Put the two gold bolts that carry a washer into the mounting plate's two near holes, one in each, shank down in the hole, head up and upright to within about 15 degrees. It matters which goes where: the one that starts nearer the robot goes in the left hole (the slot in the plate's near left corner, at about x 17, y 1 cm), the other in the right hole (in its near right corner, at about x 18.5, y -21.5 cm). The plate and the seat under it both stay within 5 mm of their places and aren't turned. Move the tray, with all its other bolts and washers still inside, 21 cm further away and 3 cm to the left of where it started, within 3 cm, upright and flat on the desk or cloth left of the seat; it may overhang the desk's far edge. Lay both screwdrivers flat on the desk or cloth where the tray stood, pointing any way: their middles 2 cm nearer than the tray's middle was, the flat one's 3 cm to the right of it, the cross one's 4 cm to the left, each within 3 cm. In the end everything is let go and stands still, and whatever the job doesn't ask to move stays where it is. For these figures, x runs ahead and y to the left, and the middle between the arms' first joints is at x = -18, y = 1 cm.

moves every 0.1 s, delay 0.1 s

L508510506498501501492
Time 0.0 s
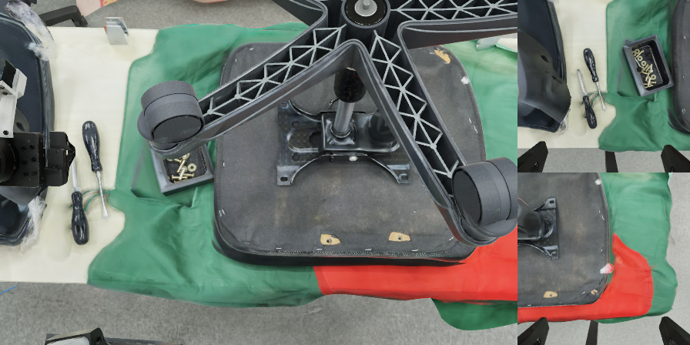C571 R603651296505587548600499491095 L425653308504589546600498495095

L515520512495501502492
L522530517493502503483
L523534522492501503487
L521534523493499504493
L513522518496498503500
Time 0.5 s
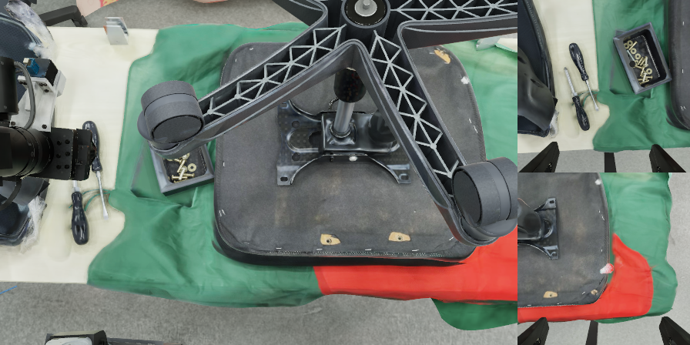C571 R603651296505587548600499491095 L433662313505592538599499489075

L513522517497497504486
L515524518496498504486
L521531520494499504492
L515526516495499503500
L514526516495498503487
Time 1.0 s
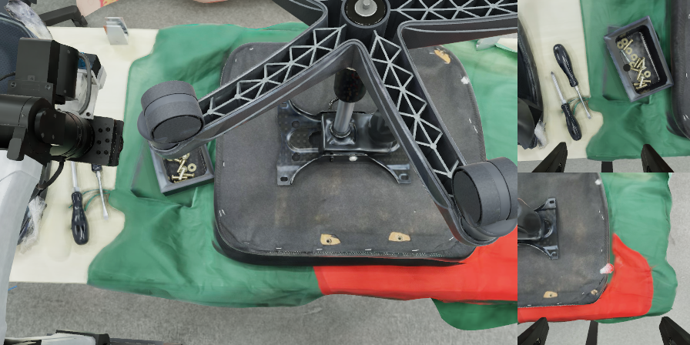C571 R603651296505587548600499491095 L440670319503595532599501487062

L516525516495499504487
L522530520494500504493
L517523516495500504500
L516520518497499503486
L517517519498499504486
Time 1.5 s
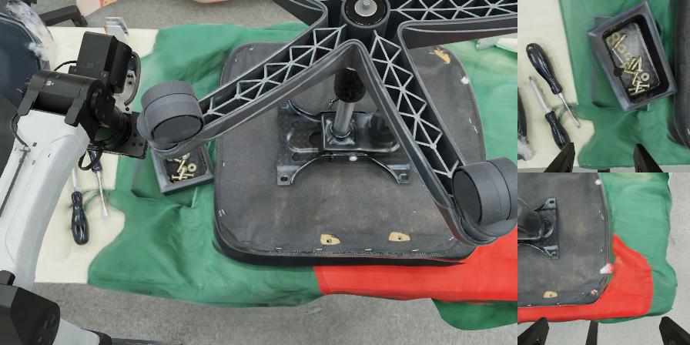C571 R603651296505587548600499491095 L448684325499598520599504485047

L523523523496500504493
L517520517496500503500
L515524514495500504489
L515524513494500505489
L518526516494500505493
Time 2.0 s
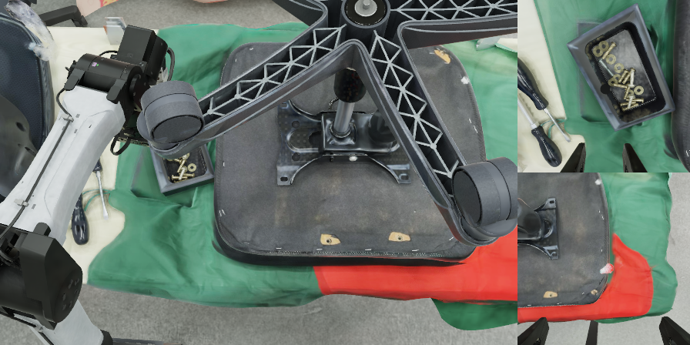C571 R603651296505587548600499491095 L455693332497599515598506482029

L518535513490501506491
L513537506488501507492
L509532503489501507500
L504520498491501505500
L502516496492501505493
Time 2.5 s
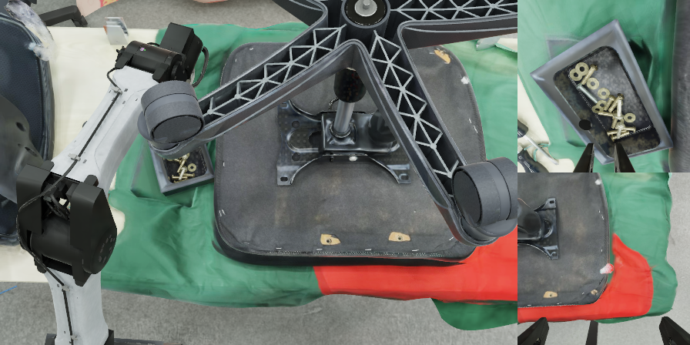C571 R603651296505587548600499491095 L462707338493600505597508478018

L501513497493501505493
L501515497492501505500
L501517495492501505500
L500515493492501505500
L500512493493501505500
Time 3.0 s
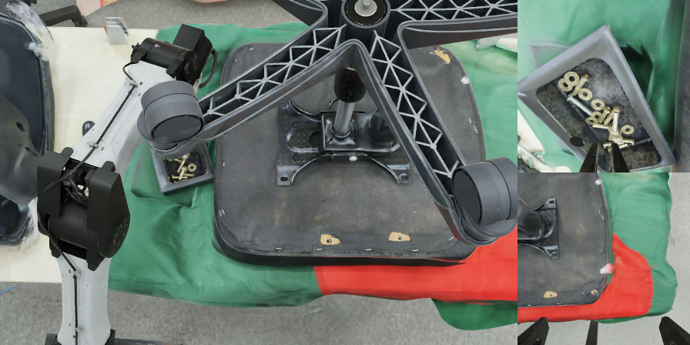C571 R603651296505587548600499491095 L464712340491600500597509477012

L500510494494501505500
L500510494494502505500
L499511493493501505500
L498509493494501504500
L498506493495501504500
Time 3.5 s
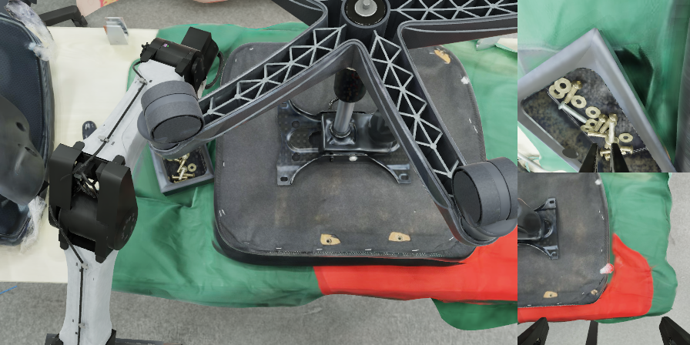C571 R603651296505587548600499491095 L465715340489599497597510476012

L497503492495501504500
L497503492495501503500
L497503492496501503500
L497503492496501503500
L497503493496501503500
